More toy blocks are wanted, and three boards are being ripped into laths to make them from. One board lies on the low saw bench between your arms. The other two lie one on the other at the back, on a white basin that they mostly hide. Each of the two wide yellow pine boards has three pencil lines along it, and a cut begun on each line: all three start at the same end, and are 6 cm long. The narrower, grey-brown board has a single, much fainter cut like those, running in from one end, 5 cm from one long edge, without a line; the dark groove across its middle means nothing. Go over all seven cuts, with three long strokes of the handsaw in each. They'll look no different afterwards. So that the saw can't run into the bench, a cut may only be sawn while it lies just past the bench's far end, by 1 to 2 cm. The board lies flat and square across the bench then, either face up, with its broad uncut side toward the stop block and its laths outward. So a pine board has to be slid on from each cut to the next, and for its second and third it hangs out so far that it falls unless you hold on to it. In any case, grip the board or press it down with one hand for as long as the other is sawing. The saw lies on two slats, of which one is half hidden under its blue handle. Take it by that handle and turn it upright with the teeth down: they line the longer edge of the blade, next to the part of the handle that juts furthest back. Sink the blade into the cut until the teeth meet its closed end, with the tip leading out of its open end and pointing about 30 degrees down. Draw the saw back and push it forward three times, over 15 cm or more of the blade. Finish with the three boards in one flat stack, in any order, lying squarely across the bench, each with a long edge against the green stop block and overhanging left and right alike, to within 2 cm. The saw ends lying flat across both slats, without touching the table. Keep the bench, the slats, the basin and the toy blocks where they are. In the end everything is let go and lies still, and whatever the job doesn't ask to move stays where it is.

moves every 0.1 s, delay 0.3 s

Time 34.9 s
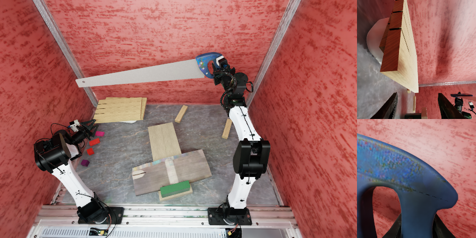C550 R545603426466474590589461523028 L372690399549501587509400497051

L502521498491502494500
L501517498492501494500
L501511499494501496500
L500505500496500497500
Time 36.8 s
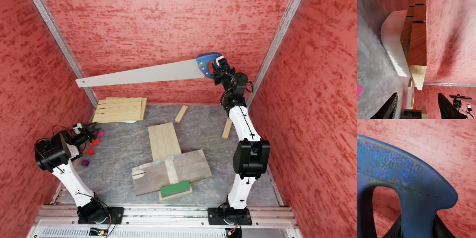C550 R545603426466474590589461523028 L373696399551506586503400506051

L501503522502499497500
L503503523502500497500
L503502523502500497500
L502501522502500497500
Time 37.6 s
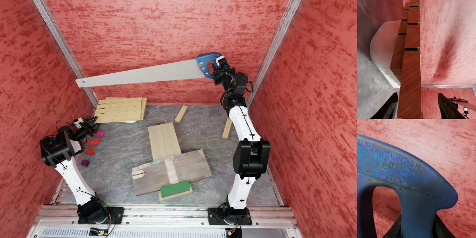C550 R545603426466474590589461523028 L371695410551501586500400501051

L503504503
L504504501500500499460
L504504501500500500460
L504504501500500500466
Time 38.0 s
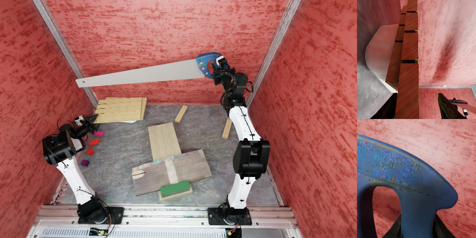C550 R545603426466474590589461523028 L371695413551500586499400500051

L504498501502500501481
L504497501502500500481
L504497501502500500481
L504497501
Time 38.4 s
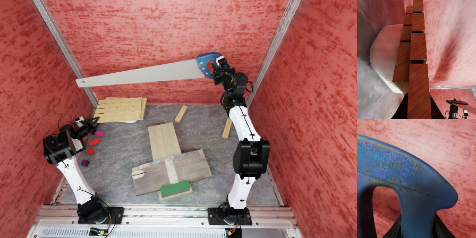C550 R545603426466474590589461523028 L371697413551500586499400501019

L504497501
L504497501
L503497501
L502497501
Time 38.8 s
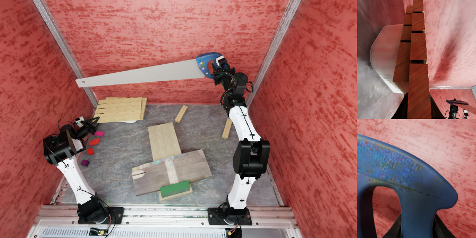C550 R545603426466474590589461523028 L371697413551500586499400501019

L502497500
L501496500
L501496500
L501496500
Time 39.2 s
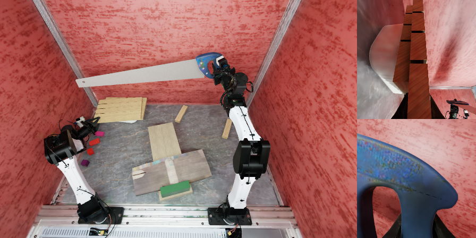C550 R545603426466474590589461523028 L371697413550500586499400500019

L500496500
L499497500
L499497500
L499497500
L499497500
L499497500
L498484501504500502490
L498471502508500504490
L497464502509500505490
L497457502510499505490
L498445501510499506490
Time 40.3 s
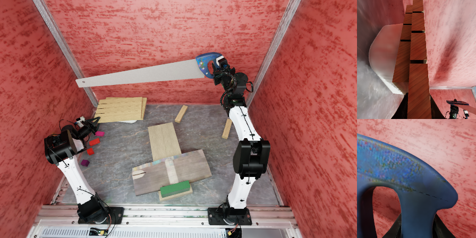C550 R545603426466474590589461523028 L372697413550499587499400500019

L500434500510498506490
L509419492512497507490
L519409484514495508490
L533410474515494508490
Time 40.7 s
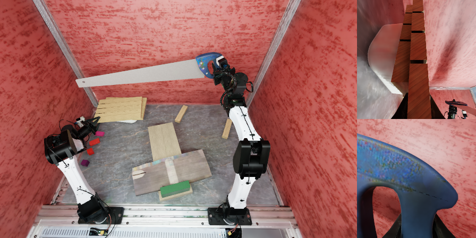C550 R545603426466474590589461523028 L372696413550499587497400501019

L542415467515493507490
L548426462514493506490
L550434460515492506490
L548444459516490505490
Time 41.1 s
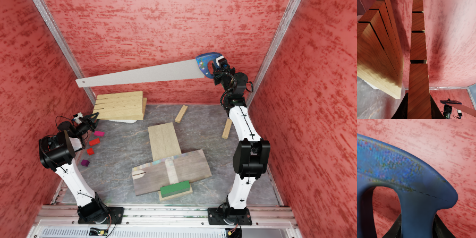C550 R545603426466474590589461523028 L379679408547498588498400498019

L545450459517488504490
L542456459518485503490
L540455459520484503490
L540450459522484501490
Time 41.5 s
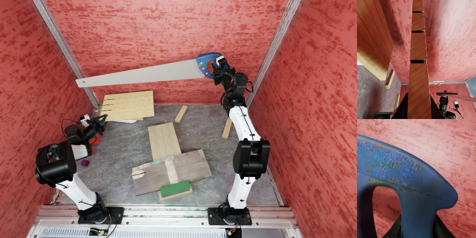C550 R545603426466474590589461523028 L400670394547497588498400498019

L539444458525484500490
L536440458527485498490
L533439459528486495490
L524442463528489493490
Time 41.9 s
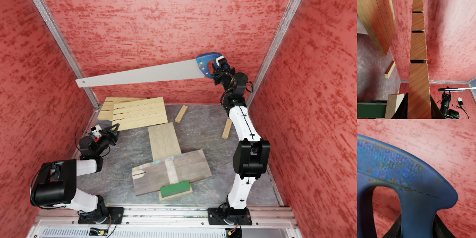C550 R545603426466474590589461523028 L420672379542499591496400501019

L516444467528490491490
R499501499500500497490 L507446473528491490490
R498502499501500494490 L502443477530491488490
R496504499503499488490 L499449487527492490490
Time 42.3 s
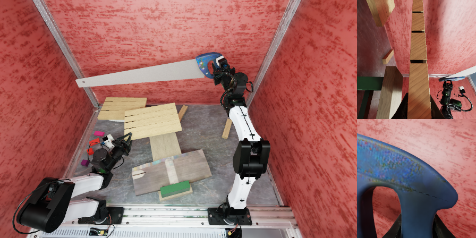C550 R545603426466474590589461523028 L439674365542498591495400500019

R494505499504499483490 L499456494523494492490
R494507499505499478490 L496450497524495492490
R494508499505500476490 L496453498522496493490
R495509499505500475490 L495465499518497495490
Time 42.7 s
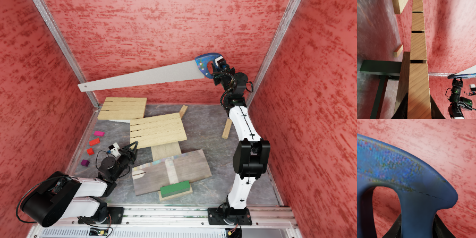C550 R544603426464475590587456522028 L444683359540504591498400505019

R495509499505500475490 L495478499514498498490
R497507499505500478490 L495489498509498501490
R499506500505501480490 L495500497504498504490
R502504500503501486490 L495500497503498503490
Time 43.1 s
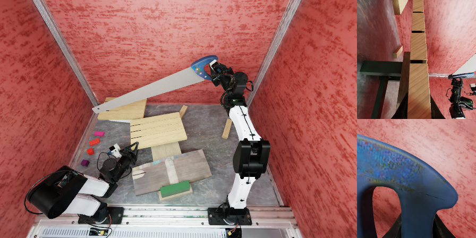C550 R541604425458478588575437521028 L445684359539502592498400503019

R504503501502501491490 L495500498503498503490
R505502501500501495490 L495499499503498503490
R505501501500501497490 L495499499503498503490
R504502501 L495499499503498503490
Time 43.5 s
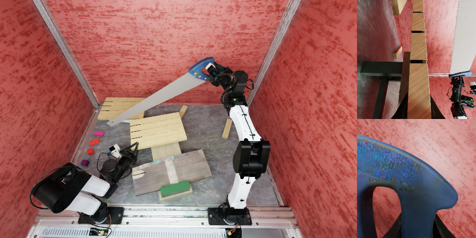C550 R540605425454481587563425517028 L445684358539501592499400502019

R504502501 L495499499503498502490
R504502501 L495499499503498502490
R504502501 L495498499502498502490
R503501501 L496498499502498502490
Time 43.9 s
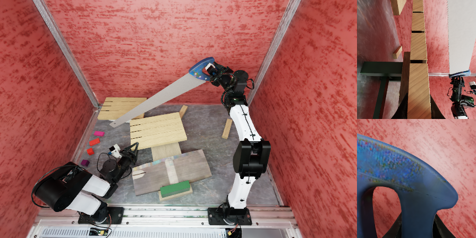C550 R540605425454482587562423517028 L444684358539501592499400501019

L497498500
L497498501
L497498501
L498498501
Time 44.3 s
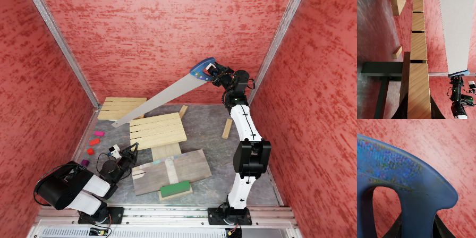C550 R541605425454482587561423516028 L444684358539500592499400501019

L499498501
L498498501
L498498501
L499499501
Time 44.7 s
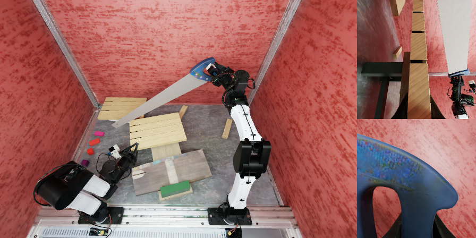C550 R541605425454483587561422517028 L444684358539500592500400500019

hold
hold
hold
hold
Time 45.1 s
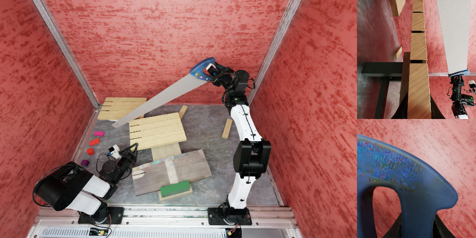C550 R541605425454483587561422517028 L444684357538500592500400500019

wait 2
R501498496502500498490
R502495494504501497490 L500500502500500500490
R502496495504501495490 L499499502
R503497497504501494490 L500499502
R502496496504501494490 L500500502
R502495496505501494490 L500500502
R496497493505502495490 L500499502
R490498491506502495490 L500499502
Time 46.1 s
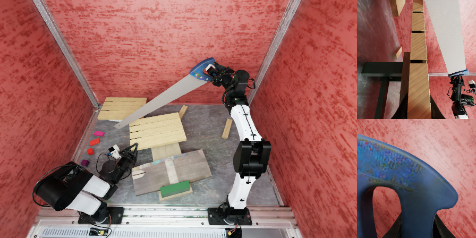C550 R541605425454483587558420515028 L444684357538500592500400500019

R481503485507503495490
R475507480507503496490
R468508474508503495490
R466505472509503495490
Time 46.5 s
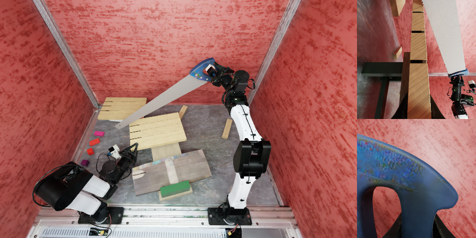C550 R540606425454482587559420515028 L444684357538500592500400500019

R467503470509503495490
R469504471509503495490
R470505472509503495490
R470507473508502496490
